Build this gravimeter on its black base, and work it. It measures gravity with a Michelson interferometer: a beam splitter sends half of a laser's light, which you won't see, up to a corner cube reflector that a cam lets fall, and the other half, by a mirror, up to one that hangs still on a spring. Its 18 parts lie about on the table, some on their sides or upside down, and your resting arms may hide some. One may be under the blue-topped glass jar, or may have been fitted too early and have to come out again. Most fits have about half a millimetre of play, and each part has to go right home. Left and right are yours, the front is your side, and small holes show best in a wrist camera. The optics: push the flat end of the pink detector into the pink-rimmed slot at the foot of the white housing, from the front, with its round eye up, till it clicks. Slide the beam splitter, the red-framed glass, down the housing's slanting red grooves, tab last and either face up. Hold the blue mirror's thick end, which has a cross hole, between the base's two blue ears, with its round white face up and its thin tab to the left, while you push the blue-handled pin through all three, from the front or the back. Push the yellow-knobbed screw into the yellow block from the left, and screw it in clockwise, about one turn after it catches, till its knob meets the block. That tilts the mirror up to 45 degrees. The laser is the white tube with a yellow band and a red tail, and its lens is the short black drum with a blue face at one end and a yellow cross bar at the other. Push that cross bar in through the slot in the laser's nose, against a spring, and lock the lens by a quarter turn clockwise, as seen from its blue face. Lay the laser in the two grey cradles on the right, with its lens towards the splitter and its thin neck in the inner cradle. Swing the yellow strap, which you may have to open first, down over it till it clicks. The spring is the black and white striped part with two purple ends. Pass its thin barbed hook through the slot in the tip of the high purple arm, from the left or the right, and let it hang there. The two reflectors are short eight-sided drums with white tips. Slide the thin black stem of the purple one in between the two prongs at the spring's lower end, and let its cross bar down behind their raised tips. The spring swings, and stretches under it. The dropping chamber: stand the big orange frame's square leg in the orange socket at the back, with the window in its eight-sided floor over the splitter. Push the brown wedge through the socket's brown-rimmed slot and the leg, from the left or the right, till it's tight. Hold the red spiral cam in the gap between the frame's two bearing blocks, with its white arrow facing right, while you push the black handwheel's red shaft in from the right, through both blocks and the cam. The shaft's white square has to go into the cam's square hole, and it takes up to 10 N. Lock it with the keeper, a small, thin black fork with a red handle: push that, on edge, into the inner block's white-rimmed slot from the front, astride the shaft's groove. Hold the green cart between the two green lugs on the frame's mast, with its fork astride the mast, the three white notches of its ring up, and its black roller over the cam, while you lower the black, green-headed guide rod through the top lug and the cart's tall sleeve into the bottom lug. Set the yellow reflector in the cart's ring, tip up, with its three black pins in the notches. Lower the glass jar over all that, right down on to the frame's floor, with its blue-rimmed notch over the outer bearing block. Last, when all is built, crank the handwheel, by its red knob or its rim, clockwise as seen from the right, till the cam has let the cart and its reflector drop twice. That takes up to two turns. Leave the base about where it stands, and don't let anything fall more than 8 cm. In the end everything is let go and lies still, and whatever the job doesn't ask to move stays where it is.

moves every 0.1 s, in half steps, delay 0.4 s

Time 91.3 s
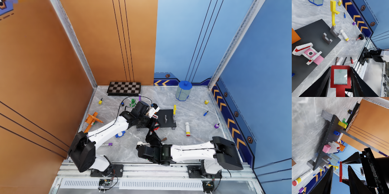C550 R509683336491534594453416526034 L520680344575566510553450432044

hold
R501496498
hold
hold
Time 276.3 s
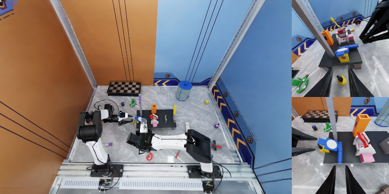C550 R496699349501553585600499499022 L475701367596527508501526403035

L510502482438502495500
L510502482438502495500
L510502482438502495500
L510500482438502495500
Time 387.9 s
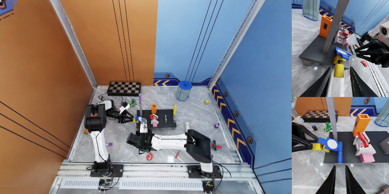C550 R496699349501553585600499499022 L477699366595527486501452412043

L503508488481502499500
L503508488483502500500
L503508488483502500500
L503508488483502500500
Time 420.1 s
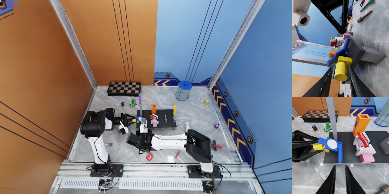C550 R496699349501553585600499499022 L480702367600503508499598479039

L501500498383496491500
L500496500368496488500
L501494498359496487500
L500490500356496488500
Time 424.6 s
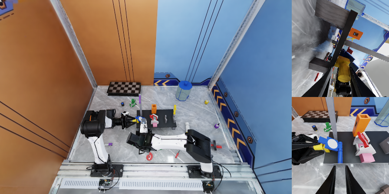C550 R496699349501553585600499499022 L480703365600502505500407537040

L497486501502498501488
L497490501499498502488
L497492501499498502488
L497498498496498502488
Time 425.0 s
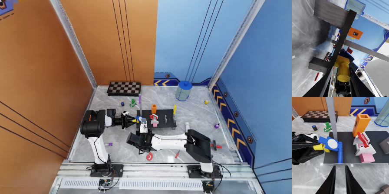C550 R496699349501553585600499499022 L480702365600502505500407536036

L497498498496498502488
L497498498496498502494
L497498498496498502494
L497498498496498502494
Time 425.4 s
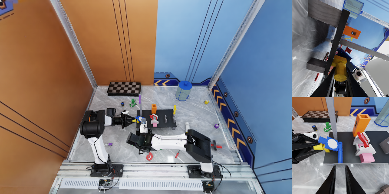C550 R496699349501553585600499499022 L480701365600502504500406533024

L497498498496498502504
L497498498
L497498498
L497498498
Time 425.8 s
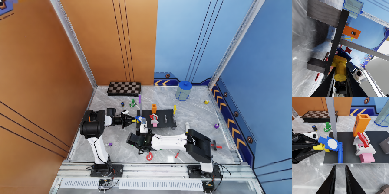C550 R496699349501553585600499499022 L480701365600502504500406533024

L497498498496498502500
L497498498494498501500
L497498498494498501500
L497498498494498501500
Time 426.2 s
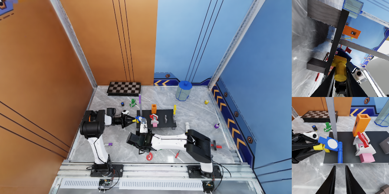C550 R496699349501553585600499499022 L480701365600502504500406533024

L497498498494498501500
L498498499494498501500
L499498497494498501500
L501498498494498501500
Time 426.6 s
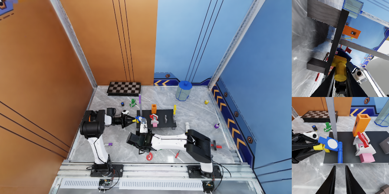C550 R496699349501553585600499499022 L480701365600502504500405533024

L501498498493498503500
L501498498512498503500
L501498498528498505500
L501498498544500506500
L501498498554500505500
L502500497559500506500
L502500497562500505500
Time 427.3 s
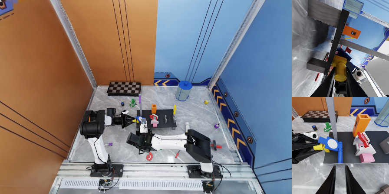C550 R496699349501553585600499499022 L480701365600502505500405532024

L502500497562500505500
L502500497562502505500
L502500497562502505500
L502500497562502505500
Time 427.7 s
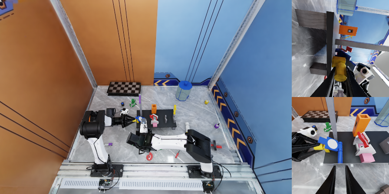C550 R496699349501553585600499499022 L480701365600502505502400509023

L502500497564502505500
L502500497564502505500
L502500497564502505500
L502500497564502505500
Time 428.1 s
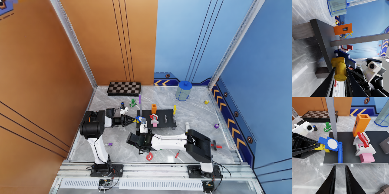C550 R496699349501553585600499499022 L480701365600503505504402480023

L502500497564502505500
L502500497564502505500
L502500497562502505500
L502500497562502505500
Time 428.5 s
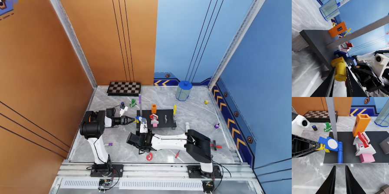C550 R496699349501553585600499499022 L480701365600503505505412453023

L502500497563502504500
L502500497564502505500
L502500497564502505500
L502502497564502505500
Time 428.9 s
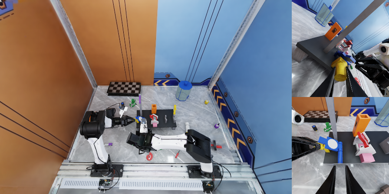C550 R496699349501553585600499499022 L480701365600503506506429429023

L502502497564504505500
L502502497563504504500
L502502497563504504500
L502502497562504505500
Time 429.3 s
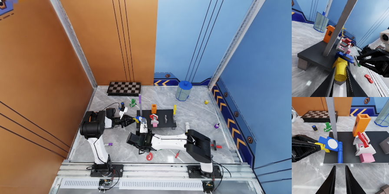C550 R496699349501553585600499499022 L480702365600503506507453412023

L502502497562504505500
L502502497563504504500
L502502497563502504500
L501502498562502505500
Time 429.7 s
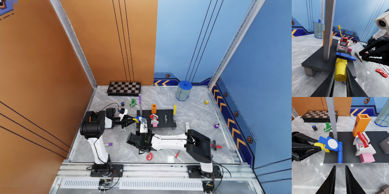C550 R496699349501553585600499499022 L481702365600504506507481402023

L501502498560502504500
L501502498560502504500
L501502498562502505500
L501502498563502504500
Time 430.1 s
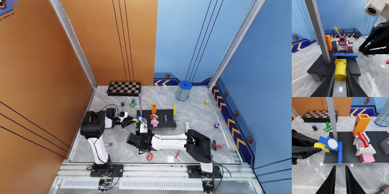C550 R496699349501553585600499499022 L481702365600504506506511401023

L501502498565504503500
L501502498567504504500
L501502498567504504500
L502502497567504504500
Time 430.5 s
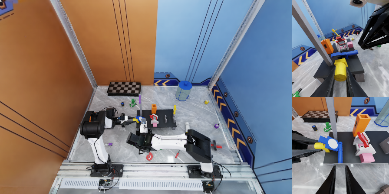C550 R496699349501553585600499499022 L481702365600504506505537407023

L502500497567504504500
L502500497565504503500
L502500497565504503500
L501500496565504503500
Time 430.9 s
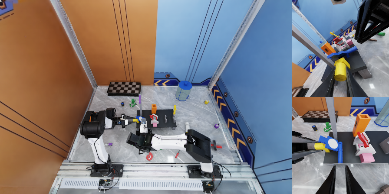C550 R496699349501553585600499499022 L481702366600504507503562422023

L501500496549504502500
L502500497535504502500
L502500497524504500500
L502500497520504499500
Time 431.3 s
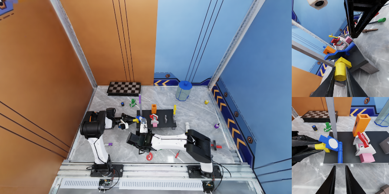C550 R496699349501553585600499499022 L481702366600504507501582442023

L502500497517504500500
L502500497517504500500
L502500497517504500500
L501500496513504499500
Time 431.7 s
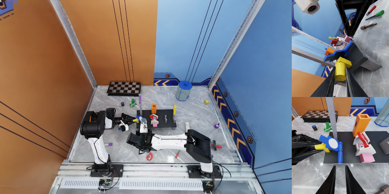C550 R496699349501553585600499499022 L481702366600504507500587451023

L501500496513502499500
L502500497512502501500
L502500497512502501500
L502500497512502501500
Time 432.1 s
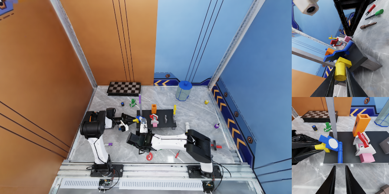C550 R496699349501553585600499499022 L481702366600504507500588453023

R521500490481488492500 L499500497504500501514
R542500480465474484500 L496502499500498500514
R575490468451468486500 L497500501497498501510
R598474465447470493500 L496498502
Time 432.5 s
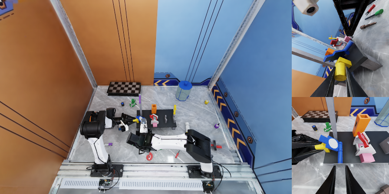C550 R496699349501553585600499499022 L481702366600504507500589454023

R613474461445480504527 L497508501491496503500
R621484454443486510527 L495518497486492507500
R625502451443496512514 L488522499485486512500
R626514450444504515500 L483522503487482515500
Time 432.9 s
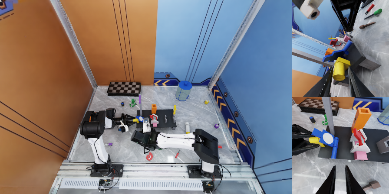C550 R503698347497565576600495508022 L481703365600504507500589455036

R621522456447512515500 L472516505489476519500
R617526463449518514500 L466510508493472522500
R615530479457518510500 L467504506494474520500
R615534491462516506500 L469496506499478516500
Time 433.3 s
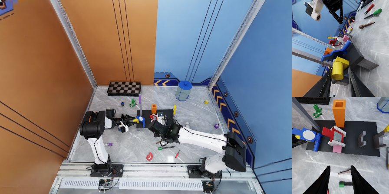C550 R524692344490580559599505509048 L480704365599506509499588453037

R618542507472508498500 L478492507501484513500
R618544522477500492500 L484488506503488509500
R616548525482492488500 L491490506504494505500
R611548529484486484500 L495492504
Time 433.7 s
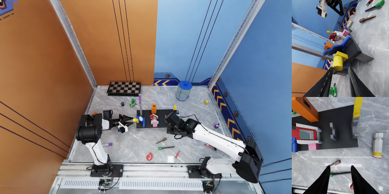C550 R545694343492590543599513491048 L475704365597514520497587451037

R593552519483486486500 L497496505
R578550514485490490500 L497494505
R540532505491490496500 L497494505
R512518503494490501500 L498494506
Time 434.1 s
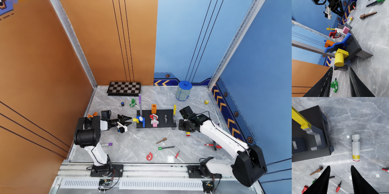C550 R567699348501594533598506480048 L473703366595517525497588452037

R494508501498490503500 L498494506
R490508501499492504500 L499494504
R490508501498494506500 L499494504
R490508501498494506500 L499496504
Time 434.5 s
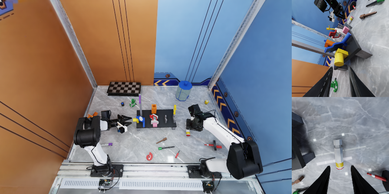C550 R581706350508596526598498479048 L473703366595517525496588452037

R492508497498496503500 L501498503
R495506497
R497504498
hold
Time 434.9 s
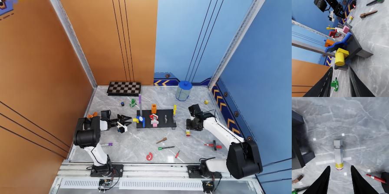C550 R581706350507596527598498482048 L473703366595518525496588452037

hold
hold
hold
R499518516506500502508
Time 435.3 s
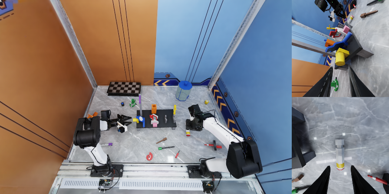C550 R580707350505596526599499484048 L473703366595518526496588452037

R499534531509498501508
R496542534511498502500
R496538531509496501500
R497530529509498501500
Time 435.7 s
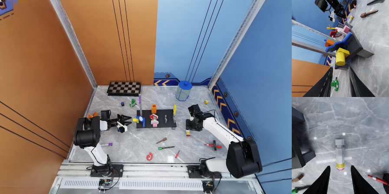C550 R580707350505596526599499484050 L473703366595518526496588453037

R499526526507498500500
R500518517
R503516509
R504514505502500501500
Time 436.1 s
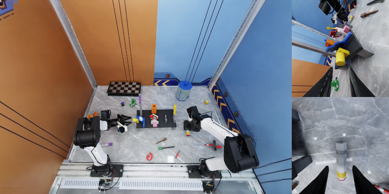C550 R579714353504596527599500485056 L473703366595518526496588453037

R506516502498500499500
R504518501
R504518498496500499500
R504516498
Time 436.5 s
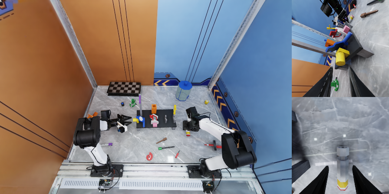C550 R579717355504596529599500486056 L473703366595518526496588453037

R504510498
R504506501
R504502501
R504502501
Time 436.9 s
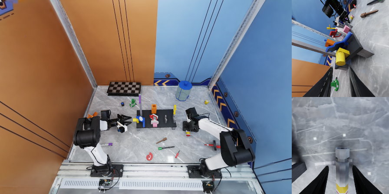C550 R579720355504596527599500486056 L473702366595518526496588453037

hold
hold
hold
hold
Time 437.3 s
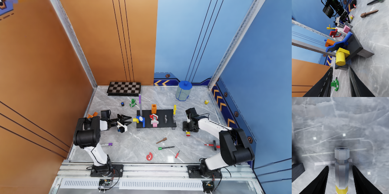C550 R579721355504596527599499486056 L473702366595518526496588453037

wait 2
R500500500500500500460
R500500500500500500460
R500500500500500500464
R500500500500500500474
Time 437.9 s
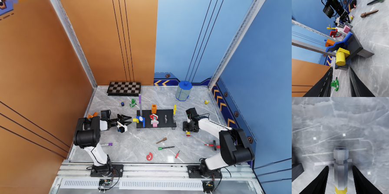C550 R580721354504596527599499486056 L473702366595518526496588453037

R500500500500500500474
R500500500500500500474
hold
hold
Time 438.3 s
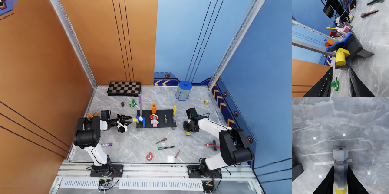C550 R580721354504596527599499486028 L473702366595518526496588453037

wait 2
R500472500 L481510511478478512500
R500444500 L462522520458456520500
R505422489498492499490 L442522526446438526500
R513404485501482498490 L427520526442428529500
R528394476507478500490 L416526525439422529500
R540394466512476501490 L411532522438420528500
R551382460518478502490 L409536521437420530509
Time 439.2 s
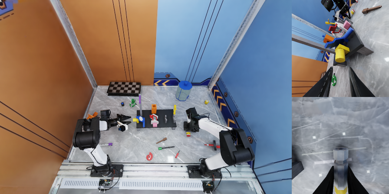C550 R580719353504597524599499486028 L471704368591526533496583444037

R556370460527480503490 L407530524439420529509
R556362463532484502490 L407520527439420529505
R552362463534486499490 L411518524438422528500
R547378466532492495490 L420512526437420525500
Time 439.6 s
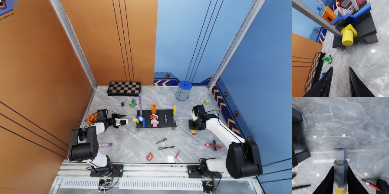C550 R586705350503596529600499493028 L460705372570549551508567426039

R545390473531496494490 L428514524435420521500
R523426484521496497490 L442520529433418513500
R503452495513492499490 L453518534436416510500
R490470501507490500490 L474512543443414502500
